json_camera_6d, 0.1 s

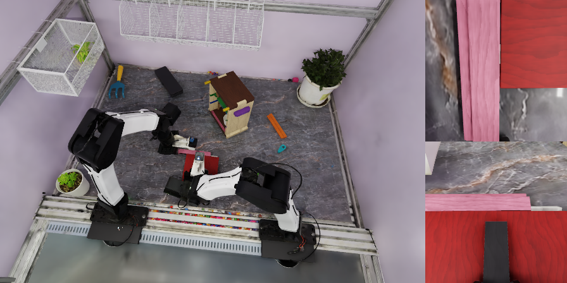R -49 114 929, 7 -38 92, 99 11 -3, 18. L -158 45 979, 20 53 82, -11 85 -52, 0. Camera 888, 2 -50 -87
{"right": {"position": [-0.049, 0.114, 0.929], "rotation": [0.089, -0.918, -0.387, 0.993, 0.110, -0.032], "gripper": 0.018}, "left": {"position": [-0.158, 0.045, 0.979], "rotation": [0.974, -0.007, -0.227, -0.115, 0.846, -0.521], "gripper": 0.000}}

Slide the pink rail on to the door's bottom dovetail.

{"right": {"position": [-0.050, 0.121, 0.932], "rotation": [0.087, -0.931, -0.354, 0.994, 0.103, -0.028], "gripper": 0.000}, "left": {"position": [-0.145, 0.037, 0.980], "rotation": [0.973, -0.006, -0.232, -0.114, 0.858, -0.501], "gripper": 0.000}}
